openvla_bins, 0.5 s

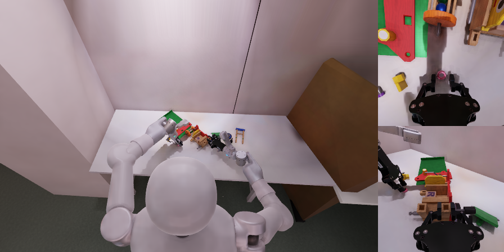R 142 90 1253, -65 -42 63, 74 -52 42, 18. L -73 122 1292, 18 46 87, 78 48 -41, 29. Camera 1109, -1 -63 -78

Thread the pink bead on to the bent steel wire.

128 128 128 128 128 128 14 130 133 137 128 129 127 103
